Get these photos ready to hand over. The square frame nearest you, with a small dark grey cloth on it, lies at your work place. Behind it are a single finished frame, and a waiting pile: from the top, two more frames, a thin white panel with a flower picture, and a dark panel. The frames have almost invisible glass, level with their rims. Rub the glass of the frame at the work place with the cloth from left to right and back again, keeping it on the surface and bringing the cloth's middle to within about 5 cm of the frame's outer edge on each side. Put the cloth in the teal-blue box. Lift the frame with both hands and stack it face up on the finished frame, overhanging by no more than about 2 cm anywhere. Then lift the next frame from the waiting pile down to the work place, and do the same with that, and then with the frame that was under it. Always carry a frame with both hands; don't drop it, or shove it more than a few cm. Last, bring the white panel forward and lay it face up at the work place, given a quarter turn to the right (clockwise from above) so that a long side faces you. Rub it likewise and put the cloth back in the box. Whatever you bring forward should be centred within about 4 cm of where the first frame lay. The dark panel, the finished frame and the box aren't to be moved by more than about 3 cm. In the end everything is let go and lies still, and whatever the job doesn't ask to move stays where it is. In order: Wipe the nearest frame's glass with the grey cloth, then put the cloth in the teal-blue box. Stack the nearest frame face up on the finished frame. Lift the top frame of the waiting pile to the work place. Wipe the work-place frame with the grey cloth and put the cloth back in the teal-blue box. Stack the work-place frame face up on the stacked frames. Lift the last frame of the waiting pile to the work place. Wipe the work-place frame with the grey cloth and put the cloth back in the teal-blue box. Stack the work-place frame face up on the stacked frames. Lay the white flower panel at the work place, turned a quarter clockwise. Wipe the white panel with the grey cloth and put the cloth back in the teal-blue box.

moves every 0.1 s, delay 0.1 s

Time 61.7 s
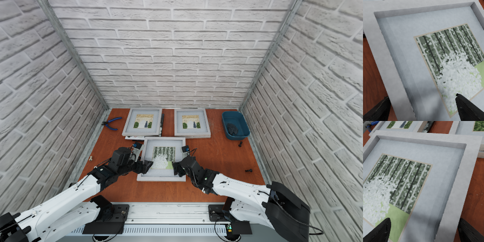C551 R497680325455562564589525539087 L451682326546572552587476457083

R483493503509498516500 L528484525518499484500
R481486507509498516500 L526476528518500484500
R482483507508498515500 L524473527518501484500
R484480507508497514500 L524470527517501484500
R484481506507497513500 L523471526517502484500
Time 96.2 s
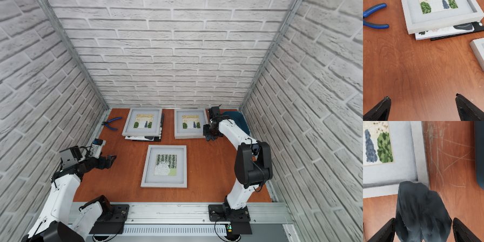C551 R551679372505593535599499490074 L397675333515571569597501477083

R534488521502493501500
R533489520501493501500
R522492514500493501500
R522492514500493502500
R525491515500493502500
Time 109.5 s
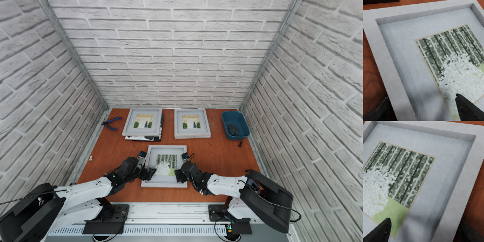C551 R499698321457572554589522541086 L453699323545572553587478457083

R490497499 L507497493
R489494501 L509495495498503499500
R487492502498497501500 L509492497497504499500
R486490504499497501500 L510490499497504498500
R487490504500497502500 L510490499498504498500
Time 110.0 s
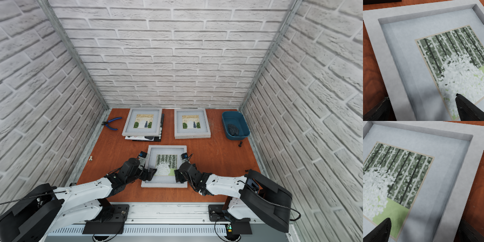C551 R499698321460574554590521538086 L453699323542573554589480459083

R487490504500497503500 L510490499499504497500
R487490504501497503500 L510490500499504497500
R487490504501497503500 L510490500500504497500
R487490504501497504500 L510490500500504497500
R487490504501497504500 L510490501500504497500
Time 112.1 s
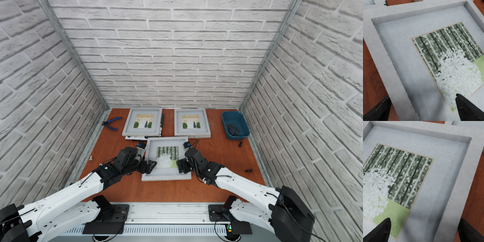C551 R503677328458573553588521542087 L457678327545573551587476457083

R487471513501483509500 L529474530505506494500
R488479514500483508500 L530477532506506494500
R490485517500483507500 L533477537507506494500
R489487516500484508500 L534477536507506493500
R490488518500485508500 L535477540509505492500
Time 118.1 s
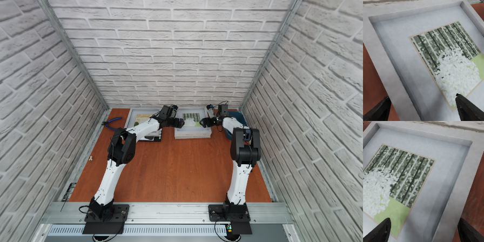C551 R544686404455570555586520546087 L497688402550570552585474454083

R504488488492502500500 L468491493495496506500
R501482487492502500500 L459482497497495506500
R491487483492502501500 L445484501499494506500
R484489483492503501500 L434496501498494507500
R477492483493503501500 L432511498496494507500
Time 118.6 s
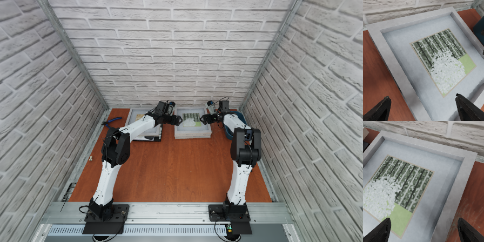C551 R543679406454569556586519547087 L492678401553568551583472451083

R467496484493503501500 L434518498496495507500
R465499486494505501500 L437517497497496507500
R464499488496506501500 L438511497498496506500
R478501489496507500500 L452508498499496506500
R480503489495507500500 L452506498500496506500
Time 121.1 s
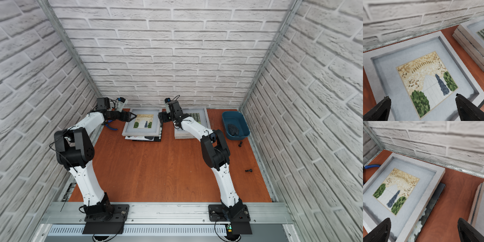C551 R468667404445555564583524550087 L413671406551562560584478451083

R489533498493508496500 L476541486487497502500
R489532500494508496500 L479540487487497502500
R490534497493508496500 L480538488487496502500
R493535496492507496500 L477536489488495502500
R500533498492507495500 L478536489488495502500
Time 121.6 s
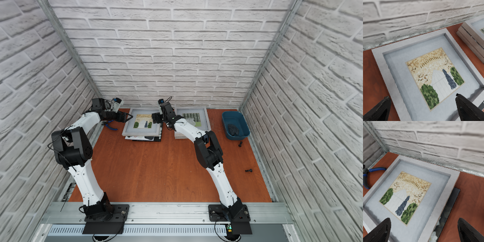C551 R458668403445553565583525550087 L407672405552562559584478450083

R504534499493507495500 L482536488488495502500
R506535499493507495500 L485536489487495502500
R505538498492507494500 L487536489487495502500
R503538497493506495500 L487536489487495502500
R502537497493506495500 L487536488487495502500
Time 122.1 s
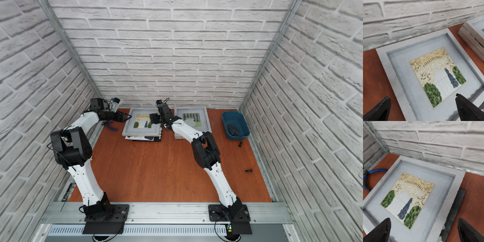C551 R455670404446552566584526548087 L406672405551562559584478451083

R503535497493506495500 L487533489488495502500
R505533498493506495500 L489524491492496503500
R508531499494506495500 L493513494495498503500
R510530498494506495500 L498506497498499502500
R510529498494505495500 L500504498
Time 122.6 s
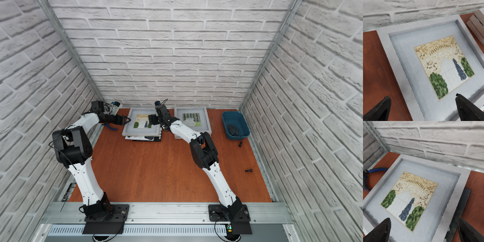C551 R453672403446552566584526548087 L402680403548569554586475456083

R510530498493505495500 L501502499
R510531498493505495500 L502501499
R510530497493505495500 L502499500
R508527496494503495500 L501498501
R506520496495502496500 L501497502
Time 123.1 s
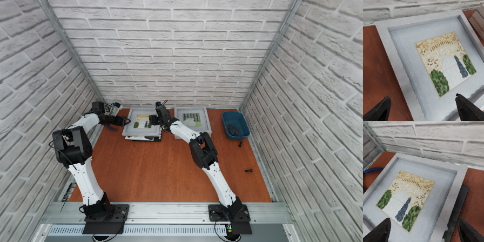C551 R454675404449555566586526545087 L402682402547570553586474457083

R504511497497501497500 L501496502
R501504498 L501497502
L501497502
L501497501
R499498500 L501497501
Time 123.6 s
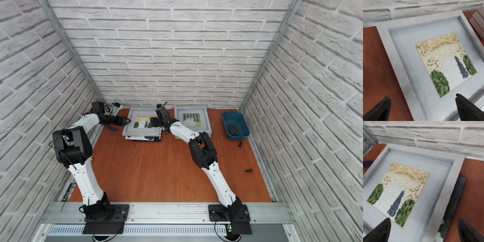C551 R456680403452559565587525542087 L402682402547570554587475457083

R499498500 L501498500
R499498500 L501498500
R499498500 L501498500
R499498500 L501498500
hold
hold
R500498500
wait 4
R498504504 L501505503
R497510509 L502512507
R496520511501501500500 L502522509500501500500
R495528513 L503533509
R497527510 L503539507
R498520510503501501500 L502538504
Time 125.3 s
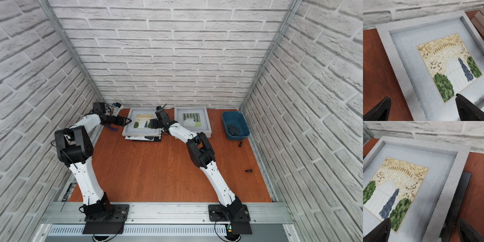C551 R455688404453561564588524542087 L402685404547569555586476456083

R499504509504501502500 L500527502
R500497509504501502500 L500518502
R501499507503501501500 L500513502
R501500506 L500512501
R502501506 L500513500
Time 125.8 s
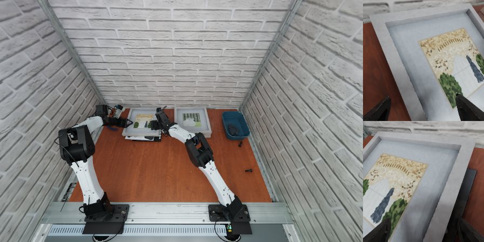C551 R454691405452560565587524542087 L403690405547569555586476455083

R502501506 L500514499
R500501504 L502513499
R498501502 L504509498
R493499498 L509504497
R489498494 L512501497
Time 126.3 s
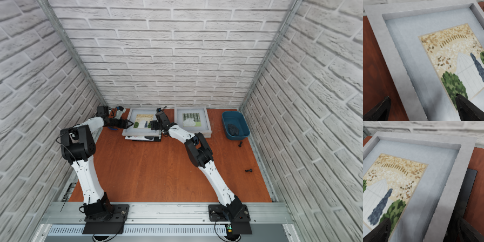C551 R454691405453559565588524542087 L403693405548569554586475456083

R485497491 L513497497
R483497489 L512496496
R486497492 L510496495
R491496495 L510495495
R490495494 L510495495
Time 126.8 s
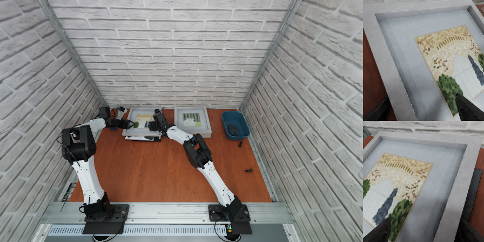C551 R452691404454558567588522541087 L406694405549568555586474456083

R489493494 L511492496
R489491495 L513489497
R489488495 L514487497
R488486496 L515485498499502502500
R488486495500498502500 L515485498499503501500
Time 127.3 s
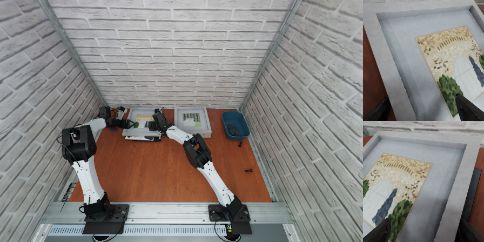C551 R452691404455560567589522540087 L406694405547568555587474458083

R488486495501498503500 L514485498500503501500
R487487495501497503500 L514485498500503501500
R487487495501497503500 L514485498500503501500
R487487495501497503500 L513485498500503501500
R487487495501498503500 L513485498500503501500
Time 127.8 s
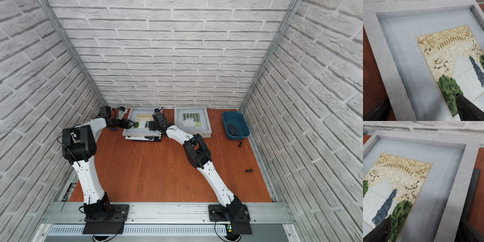C551 R452691404456560567589521539087 L406694405547569555587474458083

R487487495501497504500 L512485498501503500500
R487487495502497504500 L511485499502504499500
R486488495502496504500 L509486501503504498500
R486488495502496504500 L509486502504504498500
R486488495502496504500 L508486504504504498500
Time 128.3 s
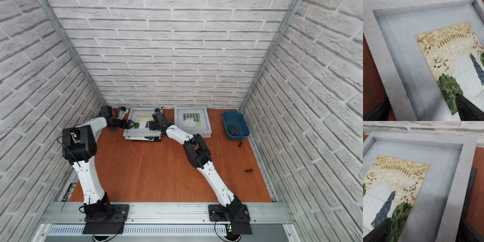C551 R453691404458561567590521538087 L407694404545572553588475460083

R486488495502496504500 L508486504505503498500
R486488495502496504500 L508486505505503498500
R486488495502496504500 L508486505505503498500
R486488496502496504500 L508486505505503498500
R482470493505490508500 L512473507511506496500
R477451490508485512500 L515461510516508495500
R478443489508485511500 L515454508516508495500
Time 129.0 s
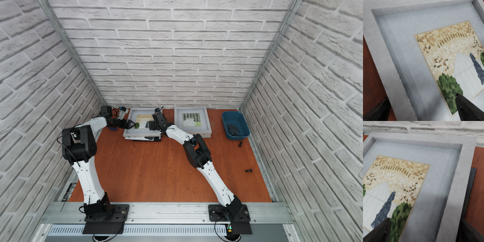C551 R453691404458561567590521538087 L407693403544573552588475460083

R479434487507486511500 L516451506515509495500
R479432482507488510500 L517454499513509494500
R479432477507490510500 L517460492511510494500
R479432469509492511500 L515469479509509493500
R479434463511494512500 L513478468508509493500
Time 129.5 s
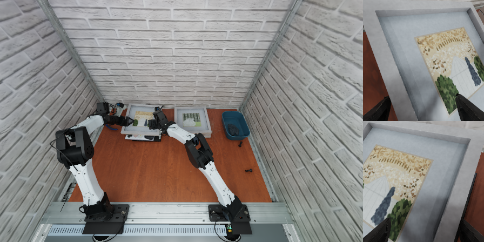C551 R452686402454560565588523541087 L407682403543569557588480457083

R479440456511495513500 L510486460507508492500
R479441455512497514500 L509487460508508493500
R481440468512498514500 L511485473509509493500
R484438472512499514500 L512485474510509493500
R486438473513499515500 L514486471509509492500
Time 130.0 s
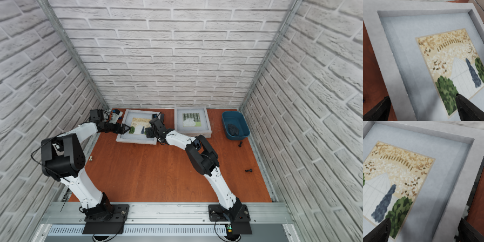C551 R450685385453562562587524542087 L405681387542571556589480458083

R489440473512499514500 L516490468507509491500
R490441470512500514500 L516491465506508491500
R491442470512500515500 L516492463506507491500
R493443475512500515500 L517493466506507491500
R496444474512500515500 L520494465505507491500
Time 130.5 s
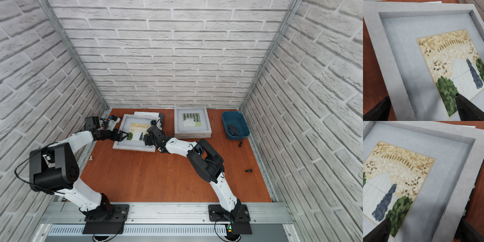C551 R450685370453562562587524542087 L405681372542571557589481458083

R498445473512501516500 L522495465505507491500
R499446478511501516500 L522496469505507491500
R501448478511501516500 L525497469504506491500
R504449478511501516500 L528498469504505491500
R504451481511501516500 L527498472504505491500
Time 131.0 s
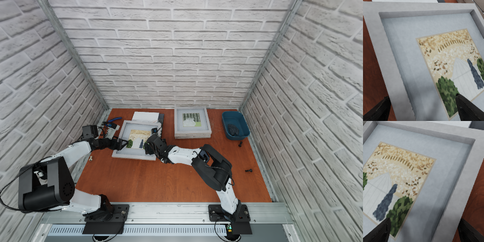C551 R454685356452562562587525542087 L408682359542571557589481457083

R508453481510501515500 L531499473503503491500
R510455481510501516500 L533500475503502491500
R508456485510501516500 L531501478502502492500
R510457484510500516500 L531501480502501492500
R511458485510500517500 L532499484503499493500
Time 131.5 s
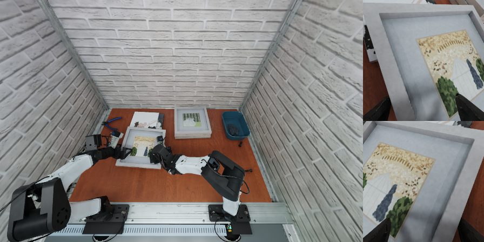C551 R463686344453562563588525541087 L417683347544569557588480457083

R510458488510500517500 L530499486504499493500
R512460489510500516500 L533496489505499492500
R514461490510499516500 L535494493506498492500
R512462492510499516500 L533493496507499492500
R514463493509499516500 L536490498508499490500
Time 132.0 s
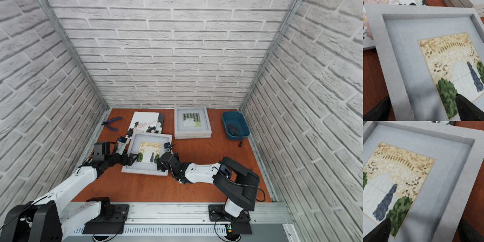C551 R474688334454563563588525540087 L429685338543569558588479458083

R514465494509499516500 L539486501509498489500
R511465496509499516500 L535484504509499490500
R512466497509499516500 L538481504510499488500
R512466498510499516500 L541477505512499487500
R509466500509499516500 L538477506512499487500
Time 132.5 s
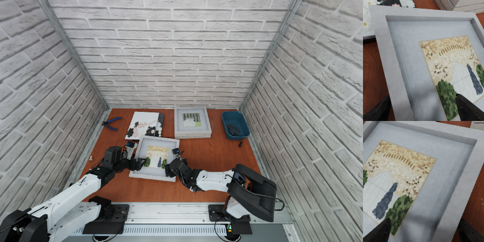C551 R486690327454563562588524540087 L441687333544568558589478459083

R506465502510498516500 L537477507511500486500
R501464505510498517500 L535476510511500485500
R500465505510498517500 L536477510511502485500
R497465505510497517500 L534477511511502486500
R491464507510497517500 L527475514511502486500
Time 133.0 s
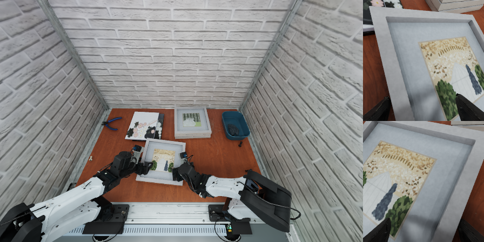C551 R495692323455563563589524538087 L450688328545567558588477459083

R487465508509497516500 L524476514511502487500
R486467509509497515500 L522478513510503487500
R487470509509497515500 L523480512510504487500
R488472508508497514500 L524480511510505487500
R488473509508497514500 L524480511510505488500
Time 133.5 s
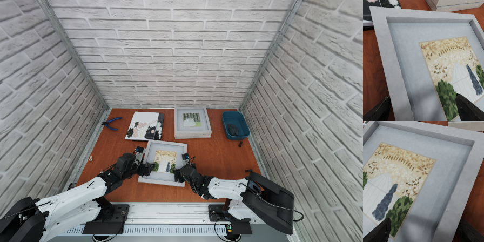C551 R498693322455563563589525538087 L452690327545568558588476459083

R488473509508497514500 L524480511510505488500
R488474509508497514500 L524479511510505488500
R487472509508497514500 L523477513510504487500
R485471510508497514500 L521475514510504487500
R484469511509497514500 L520474515511503487500
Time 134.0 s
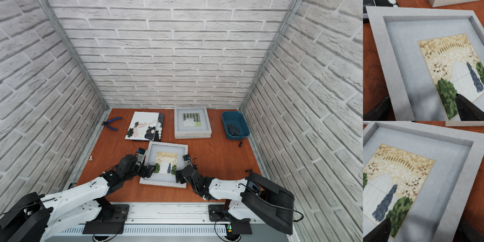C551 R499695321456564563589524538087 L454693326545569556588477458083

R484469511509497514500 L520473516511503487500
R484469511509497514500 L520473516511503487500
R485470511508497514500 L521473516511504487500
R485470511508497514500 L520473515511504487500
R484470511508497513500 L521473515511504487500
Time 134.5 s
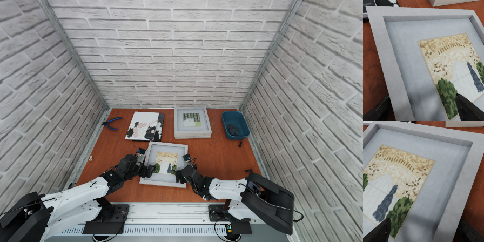C551 R499695321455564563589525538087 L454693326545570556588477458083

R484470510508497513500 L521472515511504487500
R485473510509496513500 L521477513511503486500
R486475510509495513500 L522482510511501486500
R486477509509494513500 L522487509510501486500
R485479509509493513500 L522488511510500486500
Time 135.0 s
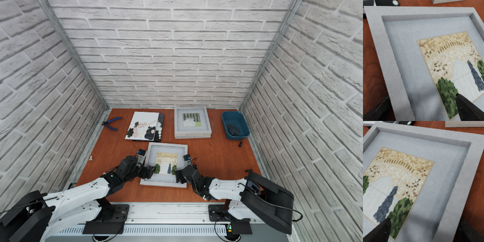C551 R499695321455563563589525538087 L454695324545570555588477458083

R484480508508494512500 L521485516512500485500
R486482507507495512500 L522481521514500484500
R486483505506495511500 L520482518512501485500
R487486502505494510500 L518486513509502487500
R497493500502496506500 L507491509506500492500
